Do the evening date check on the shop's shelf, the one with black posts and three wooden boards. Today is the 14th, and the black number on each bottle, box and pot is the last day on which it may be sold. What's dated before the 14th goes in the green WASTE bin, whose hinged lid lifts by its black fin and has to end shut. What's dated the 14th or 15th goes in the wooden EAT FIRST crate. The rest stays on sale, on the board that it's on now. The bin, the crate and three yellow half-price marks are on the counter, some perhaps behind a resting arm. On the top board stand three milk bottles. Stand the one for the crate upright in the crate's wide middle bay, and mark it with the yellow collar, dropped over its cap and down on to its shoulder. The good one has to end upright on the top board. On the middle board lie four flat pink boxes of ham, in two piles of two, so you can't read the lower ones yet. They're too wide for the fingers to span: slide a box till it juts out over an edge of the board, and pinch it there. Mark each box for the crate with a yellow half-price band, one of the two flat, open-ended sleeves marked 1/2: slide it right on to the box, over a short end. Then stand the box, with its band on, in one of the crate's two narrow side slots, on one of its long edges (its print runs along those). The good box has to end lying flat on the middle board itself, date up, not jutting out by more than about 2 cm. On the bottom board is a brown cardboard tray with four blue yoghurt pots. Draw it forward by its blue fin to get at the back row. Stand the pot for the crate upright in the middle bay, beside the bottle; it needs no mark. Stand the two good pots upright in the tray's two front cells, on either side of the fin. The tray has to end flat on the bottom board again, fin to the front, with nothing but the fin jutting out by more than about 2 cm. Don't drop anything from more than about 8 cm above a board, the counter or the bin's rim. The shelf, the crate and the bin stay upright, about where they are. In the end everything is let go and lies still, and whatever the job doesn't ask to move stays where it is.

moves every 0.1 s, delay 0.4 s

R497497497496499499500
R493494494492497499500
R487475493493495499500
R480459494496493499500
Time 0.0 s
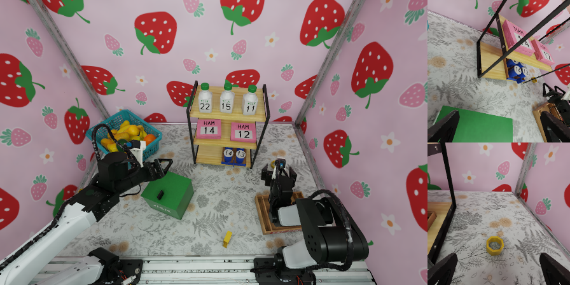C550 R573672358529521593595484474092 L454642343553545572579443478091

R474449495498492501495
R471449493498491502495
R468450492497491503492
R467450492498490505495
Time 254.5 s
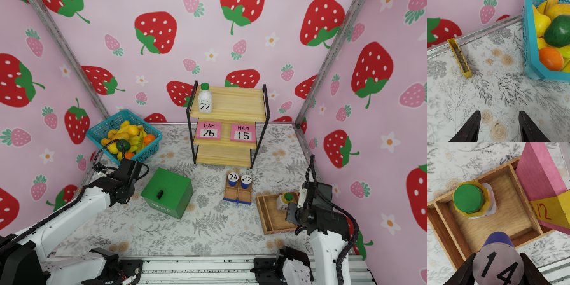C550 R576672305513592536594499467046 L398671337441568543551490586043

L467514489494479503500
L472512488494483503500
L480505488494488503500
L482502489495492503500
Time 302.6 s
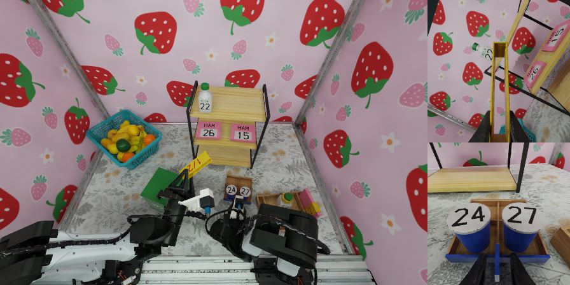C550 R526691325516527595599499484026 L480623323524482595543590506017

R500500500500500500491
hold
hold
hold
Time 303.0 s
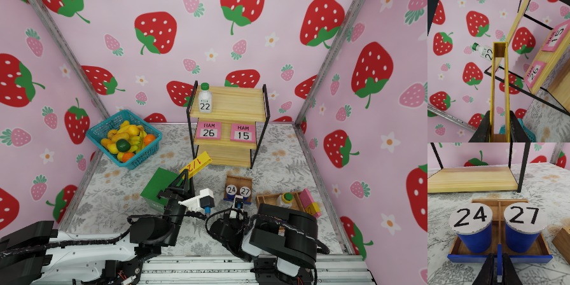C550 R525691325515527595599500484004 L480623323524482595543590506017

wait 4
R502495499499500497497
R505491498497500494497
R505483498497500494497
R506478498498500495497
R502470501501501498497
R499466504502501499497
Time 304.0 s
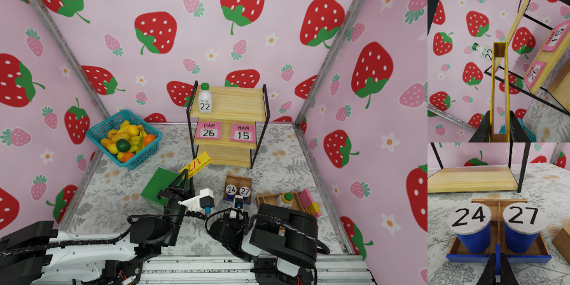C550 R525690325515528595599498484004 L480623323524482595543590506017

R492466513503499501497
R487468521504497502497
R489478520504497501497
R489483517504497502497
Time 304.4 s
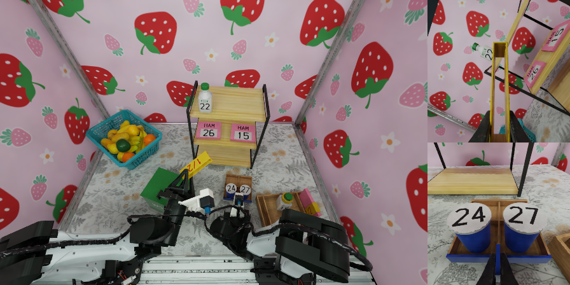C550 R525684325514531594599498486004 L480623323524482595543590506017

R489485514505498503497
R490487514505499503497
R491486514505500504497
R491485513505500505497
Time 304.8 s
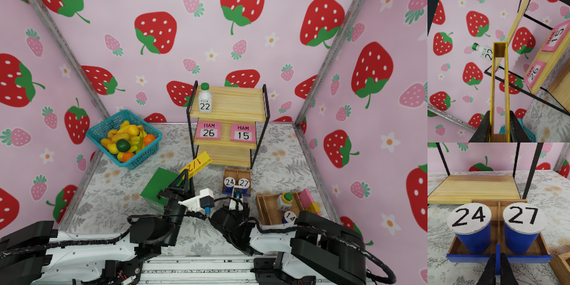C550 R523679330512531594599497489004 L480623323524482595543590506017

R492484510505500506497
R493484508505500506497
R494485506505501506497
R495485505505501506497
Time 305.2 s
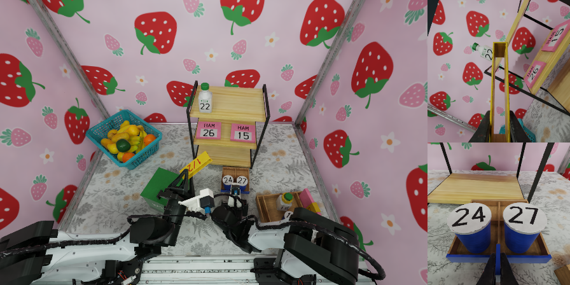C550 R522680332511531594599494490004 L480623323524482595543590506017

R495485505506502506497
R495485505506502506497
R496486505505502505497
R498489503504502503497
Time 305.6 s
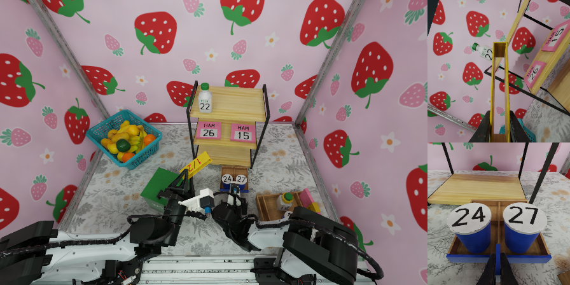C550 R522680333510532594599495492004 L480623323524482595543590506017

R501493502503502501497
R503496500
R503497500
R502499499
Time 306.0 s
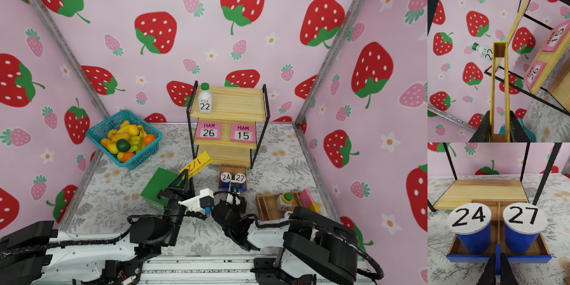C550 R520677334508529595600500492004 L480623323524482595543590506017

hold
hold
hold
hold
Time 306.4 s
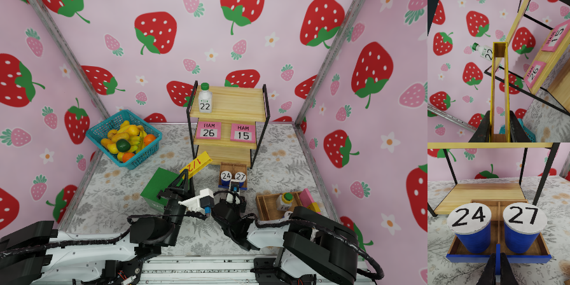C550 R520676334510527596600500490004 L480623323524482595543590506017

hold
R499499507500498500497
R497497514500497501497
R496497520500496501497
R494499522499495501497
R491501525499494501497
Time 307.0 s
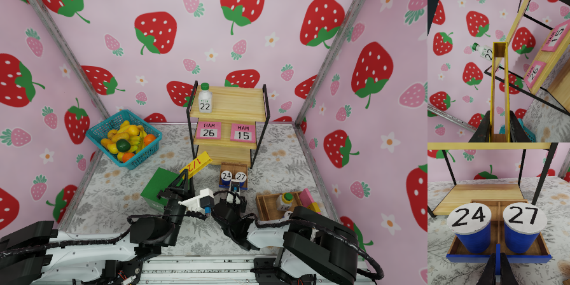C550 R520676334510527596599499489004 L480623323524482595543590506017

R489502528499493502497
R489503531500493502497
R489503533500493502497
R489504535501493503497
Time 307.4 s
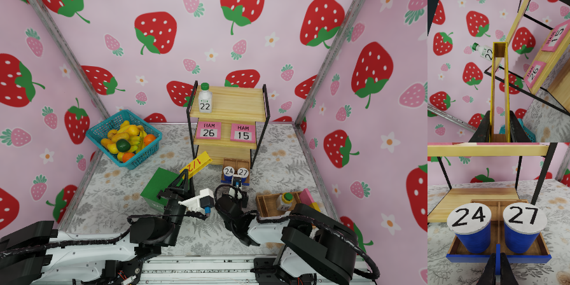C550 R523674341512526596599499487004 L480623323524482595543590506017

R488504536501493503497
R489506537502493503497
R489508537502492503497
R488504526502492504497
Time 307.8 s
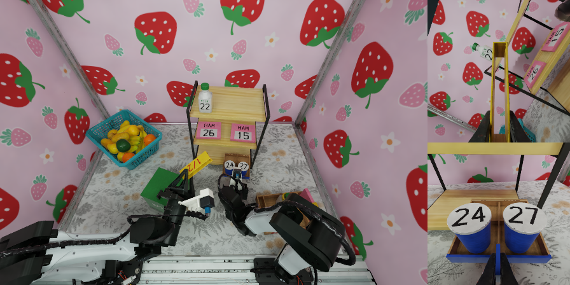C550 R524676350513527595599498487004 L480623323524482595543590506017

R488504524502493504497
R488502522502493504497
R489504524502494504497
R493505521501495503497
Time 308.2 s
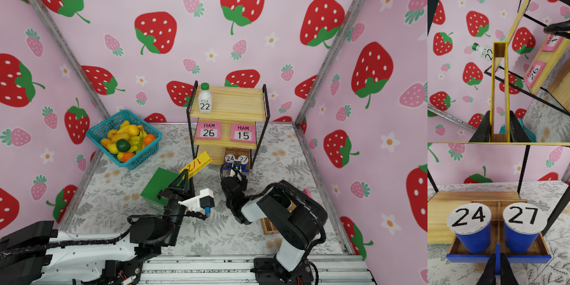C550 R526680359514528595599497486004 L480623323524482595543590506017

R492505518502495503497
R491503516502495503497
R490503514502495504497
R490501512502495504497
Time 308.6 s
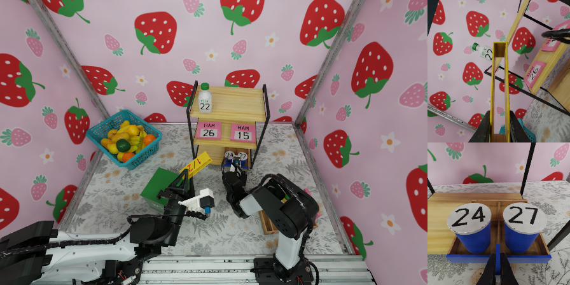C550 R526682366514529595599497487004 L480623323524482595543590506017

R491503510502495504497
R491505509502495503497
R491506508502495503497
R491504507502495503497
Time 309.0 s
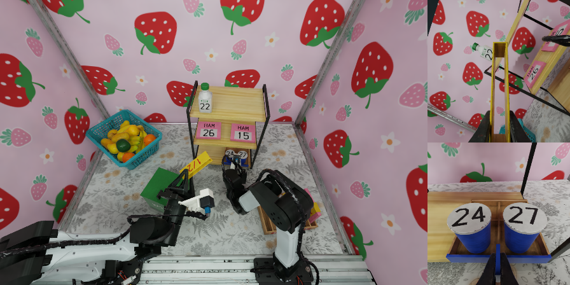C550 R526683369514529595599497486004 L480623323524482595543590506017

R491502506502495503497
R491501505502494503497
R491501505502494503497
R491501505501495503497
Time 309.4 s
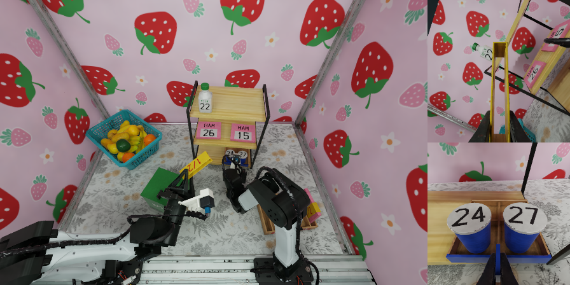C550 R526685370514529595599497486004 L480623323524482595543590506017

R491501504501495503497
R492500504501496503497
R494500503501496502497
R496500502
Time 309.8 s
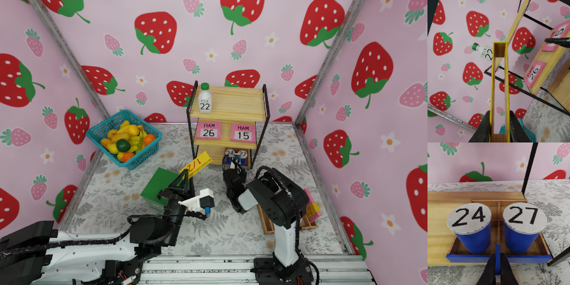C550 R526685370513528595599497487004 L480623323524482595543590506017

R498499501
hold
hold
hold
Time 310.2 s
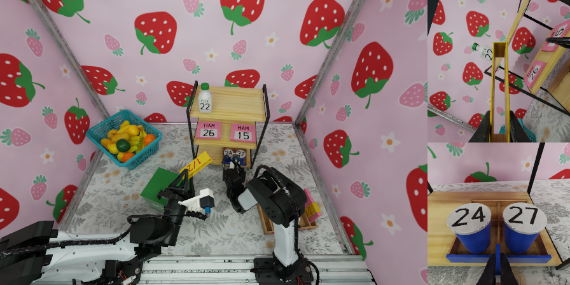C550 R524686371509528596600500491004 L480623323524482595543590506017

hold
R501499500500501500523
R501499500500501500523
R501500499500501500517
R503506496497501499500
R503509496496501498500
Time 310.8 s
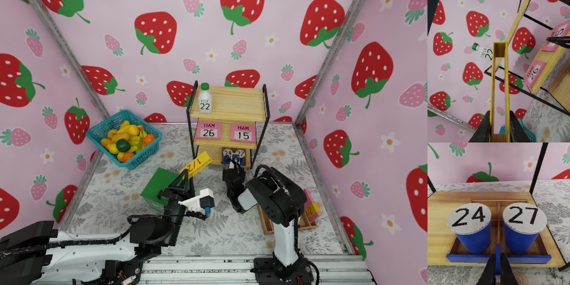C550 R524685371508527596600500492009 L480623323524482595543590506017

R503509495496501498500
R503509496496500498500
R502508496497500498500
R502503483496501498500
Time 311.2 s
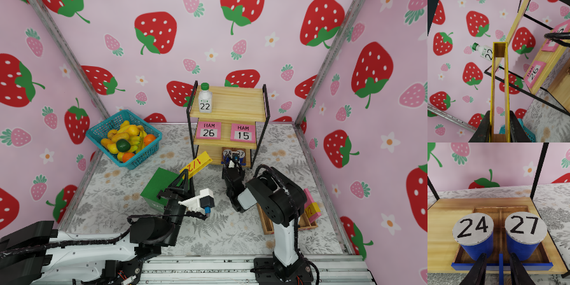C550 R523683372508524597600502491026 L480623323524482595543590506017

R502497471495502498500
R501491461492499500500
R495485458491496502500
R497491468492496502500
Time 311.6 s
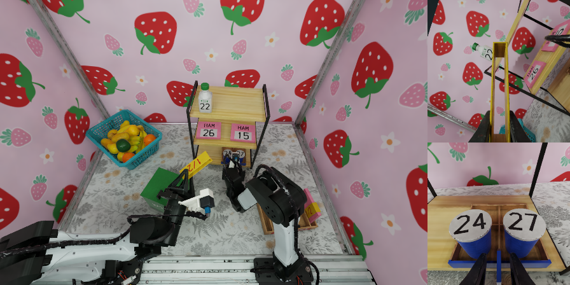C550 R525685371509527596600500490026 L480623323524482595543590506017

R495497473487492504500
R493502475482488507500
R492495476479485511505
R492489478479483515505
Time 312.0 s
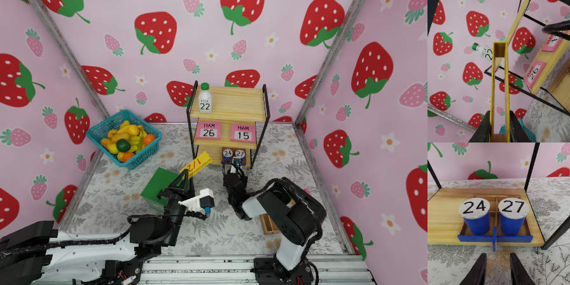C550 R524678359507532594600501493026 L480623323524482595543590506017

R494488479477483516505
R490485479476483518500
R486477476476482519500
R485472472476482520500
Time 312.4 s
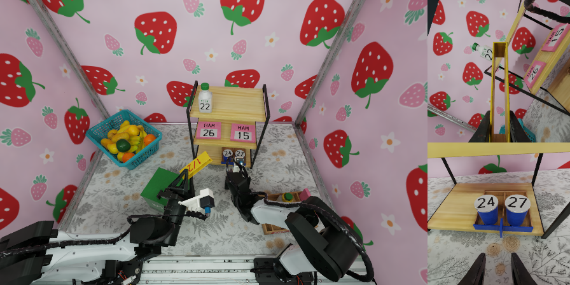C550 R524673353494544590600510502030 L480623323524482595543590506017

R485466466476482520500
R485462461476482521500
R484456455476482521506
R484453451476482521506
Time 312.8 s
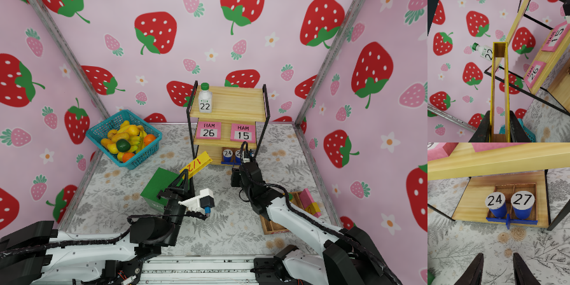C550 R524663350474556579595528511032 L480623323524482595543590506017

R483450448476481520505
R484449445476481520500
R483449445477481519500
R482450445477480518500
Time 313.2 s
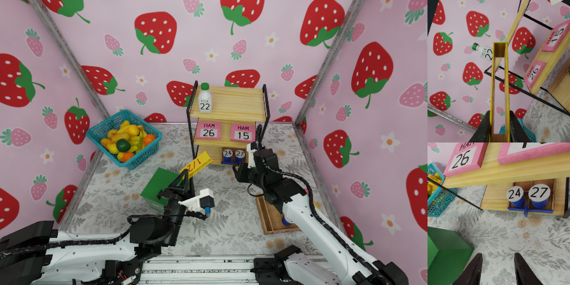C550 R523647341454561564586548516038 L480623323524482595543590506017

R481453450478480517500
R480458456478479516500
R479466466478479515505
R478469473478478515505
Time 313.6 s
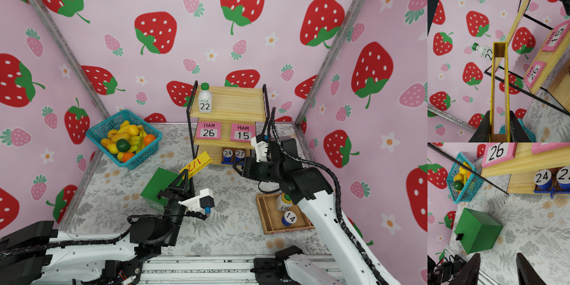C550 R520629329436561546574565518040 L480623323524482595543590506017

R476473486480479515500
R475476495482479515500
R475483503484481514500
R477489506486484514500
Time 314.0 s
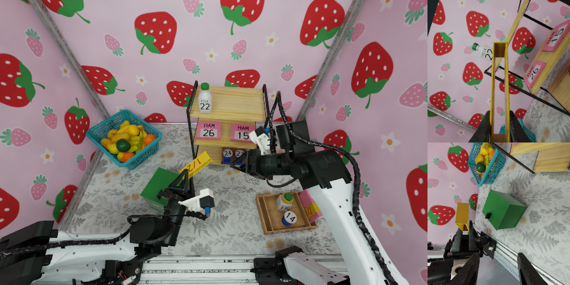C550 R516617323424559528564575516043 L480623323524482595543590506017

R479492505488486512500
R485492499491489511500
R486491499493491510500
R487494496494492509500
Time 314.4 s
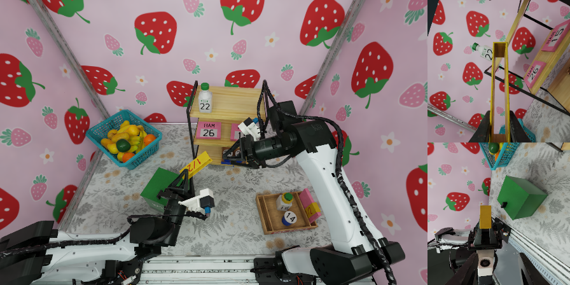C550 R509612327416553505553584512044 L480623323524482595543590506017

R486495498494493508500
R486497499494493508500
R486496499495494507500
R487496499495494507500
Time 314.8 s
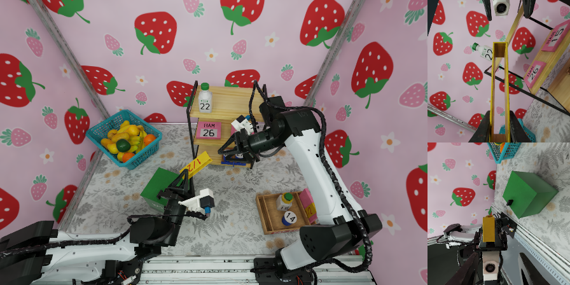C550 R506612330413550497549586510044 L480623323524482595543590506017

R486495499495494507500
R487495499495494508500
R489495497496495507500
R492494496496496507500
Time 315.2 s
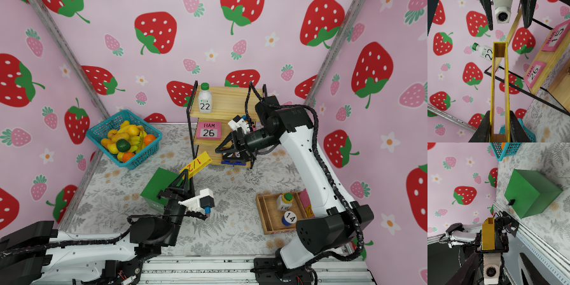C550 R504614331413549493548587508044 L480623323524482595543590506017

R493492495497496507500
R493492495497496507500
R493493495497496506500
R493493495497496506500
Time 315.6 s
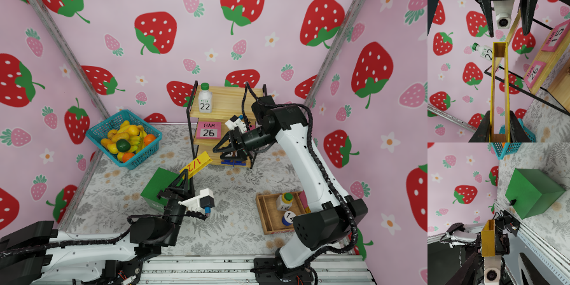C550 R503614332413548492547588507044 L480623323524482595543590506017

R494494496497496506500
R496495496498497504500
R498497497499498503500
R499498497
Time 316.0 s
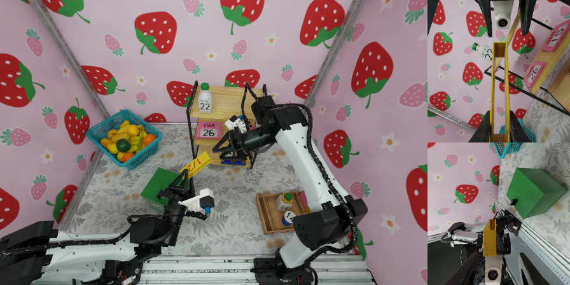C550 R502614332412546490546589507044 L480623323524482595543590506017

hold
hold
hold
hold
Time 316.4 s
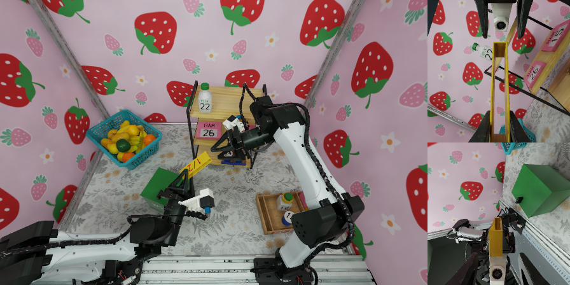C550 R501612331410542487542591507044 L480623323524482595543590506017

R493503499500501498500
R487505499501501497500
R488505500502501497500
R490505501503502497500
R493504501503503497500
